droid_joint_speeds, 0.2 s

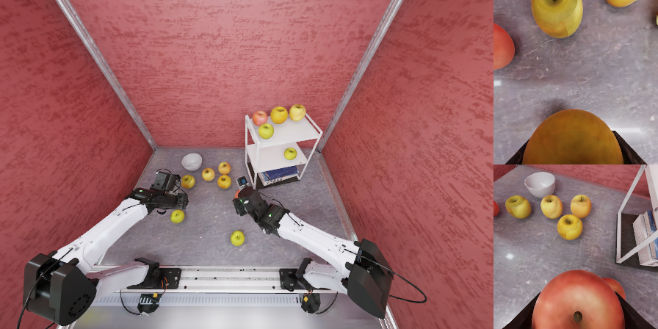R joints 50 75 51 -15 17 14, 285 -48 170, 70 36 -61, 46 -89 1, 67. L joints -14 73 53 -46 -5 -12, 284 248 117, 41 -1 -91, -2 -100 1, 63. Camera -52 -62 799, 64 -1 -77, 0 -100 1

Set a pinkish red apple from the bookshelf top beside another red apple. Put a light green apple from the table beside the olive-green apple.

[0.15, 0.23, -0.29, 0.49, 0.06, 0.07, 0.71, 0.42, 0.19, 0.00, 0.15, 0.02, 0.04, 0.75]
